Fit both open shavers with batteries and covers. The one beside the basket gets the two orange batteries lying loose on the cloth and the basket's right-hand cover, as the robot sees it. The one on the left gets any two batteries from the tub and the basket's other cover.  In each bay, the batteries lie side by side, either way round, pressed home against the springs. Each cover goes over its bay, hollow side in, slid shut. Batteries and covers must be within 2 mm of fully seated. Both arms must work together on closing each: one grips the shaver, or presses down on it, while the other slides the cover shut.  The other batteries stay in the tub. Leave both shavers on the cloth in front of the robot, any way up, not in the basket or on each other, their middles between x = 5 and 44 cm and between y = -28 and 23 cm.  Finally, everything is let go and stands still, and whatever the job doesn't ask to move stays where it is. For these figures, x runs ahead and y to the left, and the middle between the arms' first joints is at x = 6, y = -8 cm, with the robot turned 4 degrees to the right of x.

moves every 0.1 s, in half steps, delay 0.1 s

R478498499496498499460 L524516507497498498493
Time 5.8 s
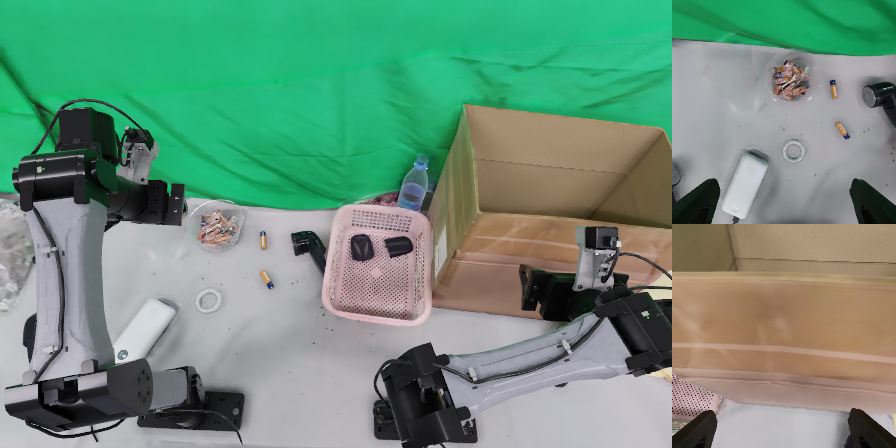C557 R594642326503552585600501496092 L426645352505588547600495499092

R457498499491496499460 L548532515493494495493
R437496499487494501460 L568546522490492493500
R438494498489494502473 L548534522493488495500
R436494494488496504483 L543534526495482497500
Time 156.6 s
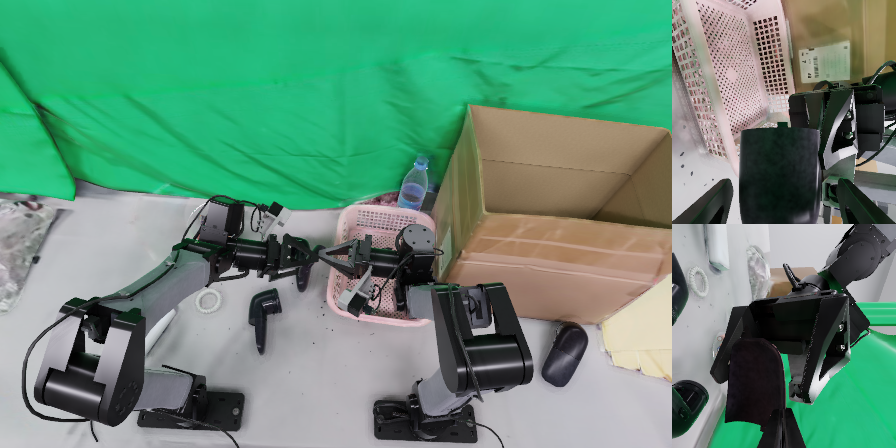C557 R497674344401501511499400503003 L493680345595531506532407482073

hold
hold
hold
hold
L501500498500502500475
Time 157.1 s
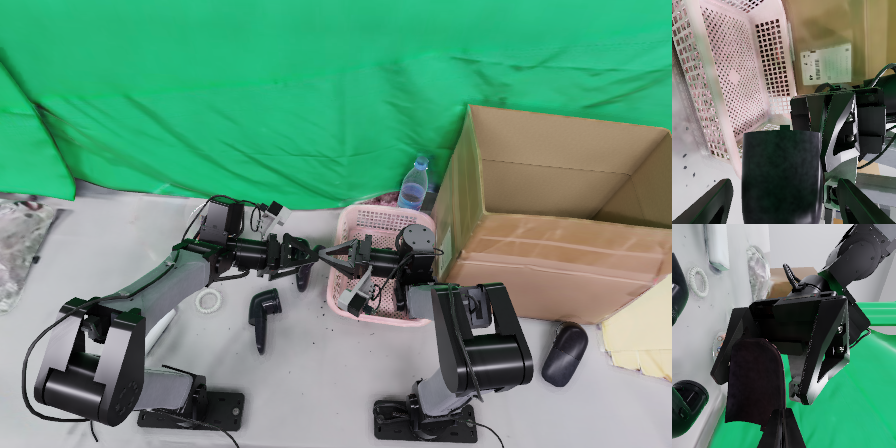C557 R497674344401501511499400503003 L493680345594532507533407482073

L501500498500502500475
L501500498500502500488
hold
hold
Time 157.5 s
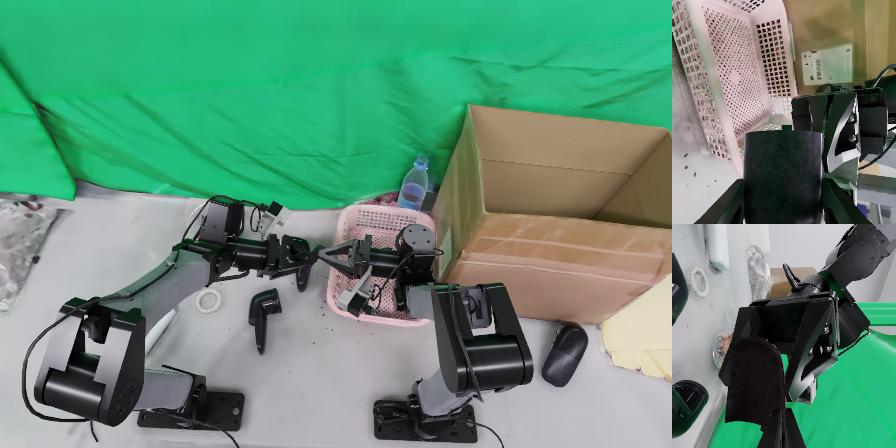C557 R497674344401501511499400503003 L493680345594532507533407482053

hold
L501498498500502500506
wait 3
R499500502500500500518
R500500500500500500518
R500500500500500500513
L502496501
L502494501
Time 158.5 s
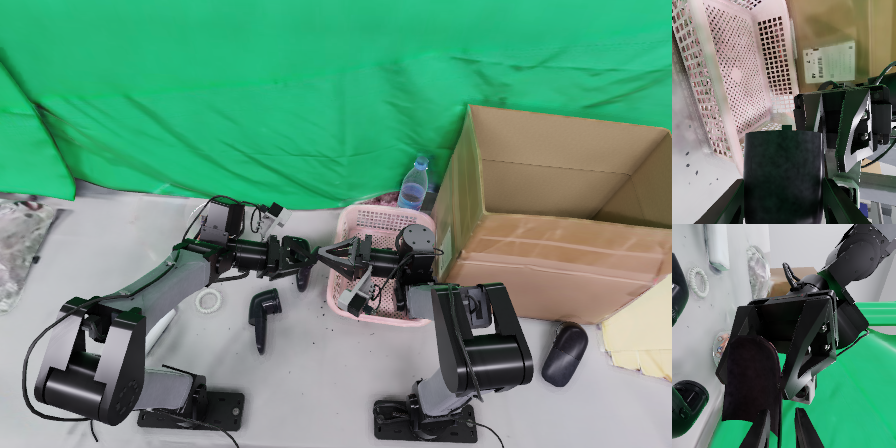C557 R497674344401501511499400504019 L493681345594533507534408482053

L502494501
R512500501 L502496501
R523500502 L502496501
R532498496
R539496491
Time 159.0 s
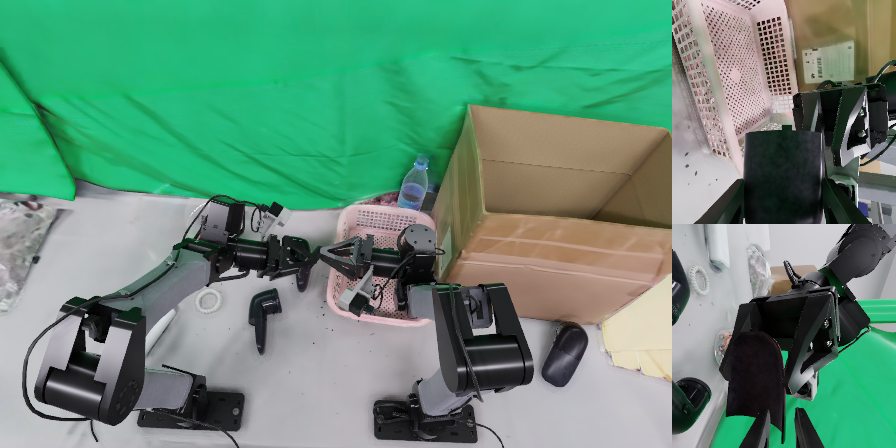C557 R499674345401502513499400505019 L493680345594533507533408482053

R534490470 L474490501
R528486454504494501500 L449482503
R510490448497494500500 L434490502505496506500
R493492451487494501500 L430504499511494515500
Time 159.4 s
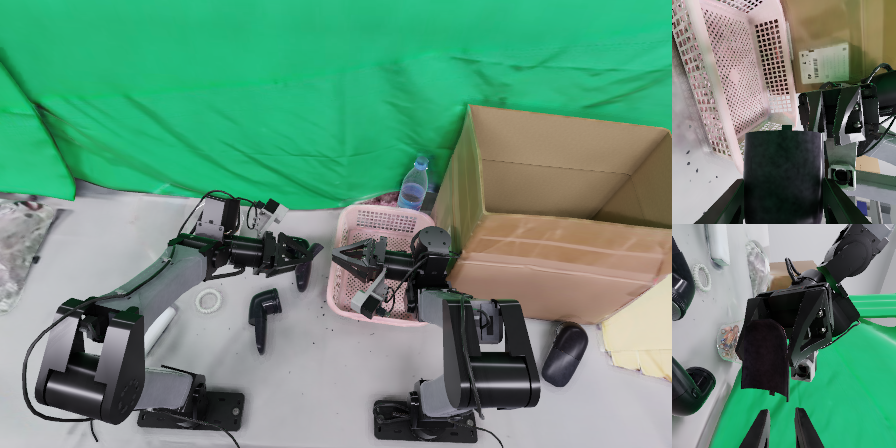C557 R504672343401502514499400505019 L489678346594532508533408481053

R486500465472496502500 L435528491517496524500
R485506477457500501500 L437536495524494535500
R480512486446504501500 L436542504531492542500
R478514489441508500500 L434544507536490550500
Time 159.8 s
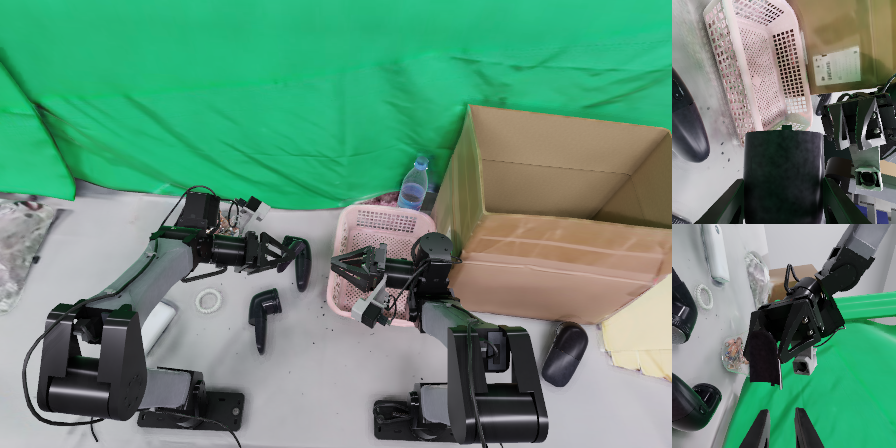C557 R503671338401502513500401516019 L481680347591539512541412475053

R477514494438510500500 L430548512536490553500
R477516498438510500500 L427552512535488554500
R477516498440512499500 L425560513531488556500
R476516500441512497500 L423564509527488559500
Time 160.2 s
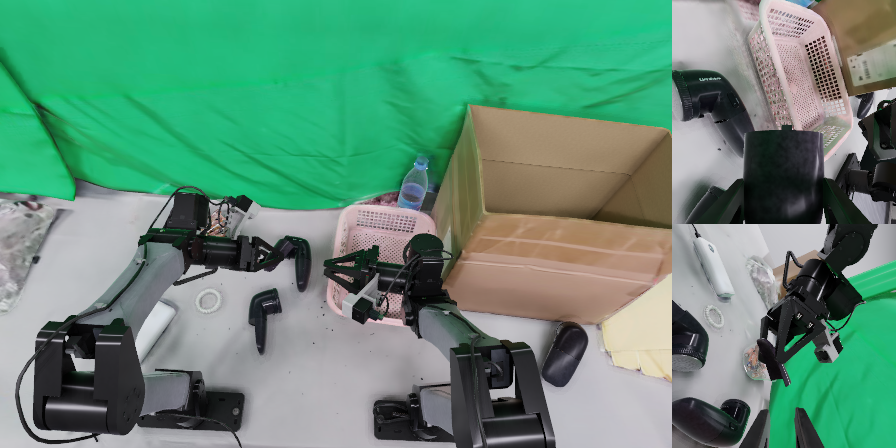C557 R499672337401506515501410543019 L473683350581553524558428461053

R476510500443514497500 L420568509526490560500
R476506503443514497500 L417566510526490560500
R477502505445514495500 L419564511525490562500
R477496508447514494500 L419560514526492563500
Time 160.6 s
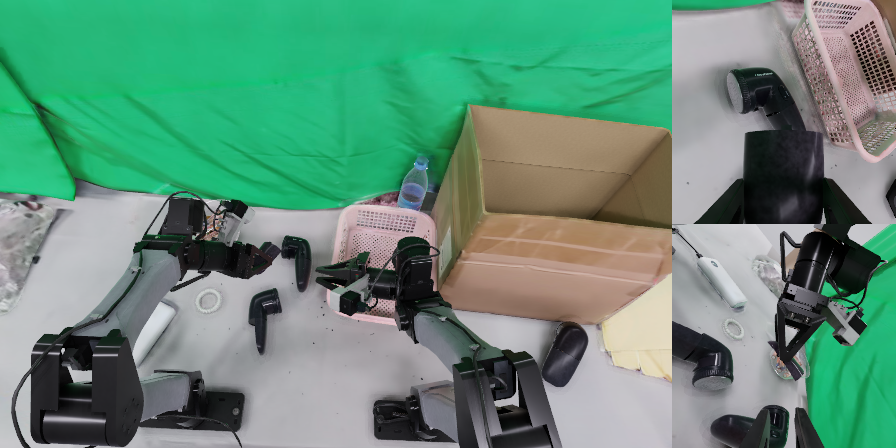C557 R495675335402514518502426568019 L465689351566567533574449455053

R476492510450516494500 L420558519528492564500
R475494507450516494500 L420556519527494566500
R477494505450518491500 L419558521523492561500
R477492508450518491500 L421556522522492555500
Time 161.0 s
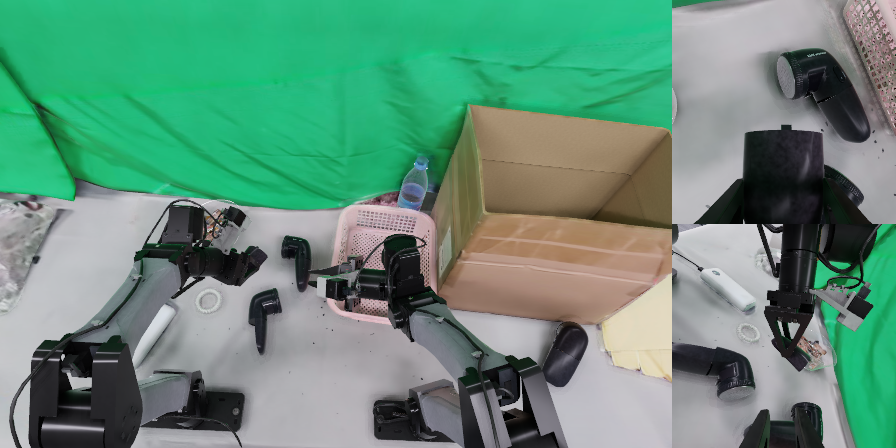C557 R492677335404523519504448585019 L456697353547578541584474453053

R477490508453518491500 L426562521517494542500
R475492507453518491500 L430566519514494529500
R477492505455518490500 L436570518509494521500
R481494506461518489500 L441564514507494517500
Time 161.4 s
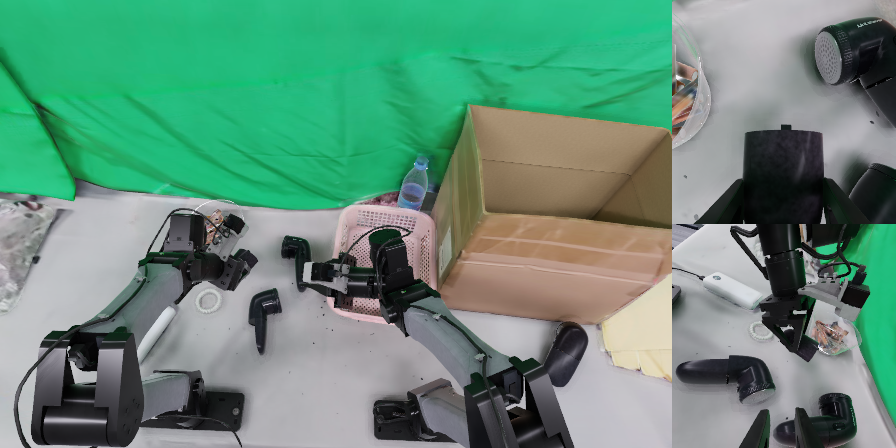C557 R488678336408533519509471595019 L449704355536581546587488452053

R484494508468516490500 L454552514508496513500
R489492509480512493500 L463536511508498513500
R486492510482510494500 L469532505507498510500
R484492508482510494500 L472532502506498509500
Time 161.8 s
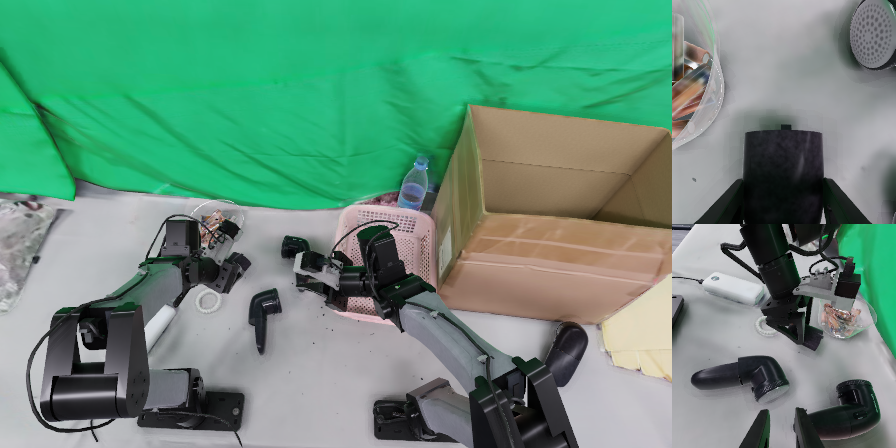C557 R486679335411542519515487598019 L445711357533582547588492452053

R480488510482508494500 L472536497504496508500
R480486510483508496500 L476536495503496507500
R485486511490506497500 L479528495503496507500
R481490509483508496500 L481526496501496506500
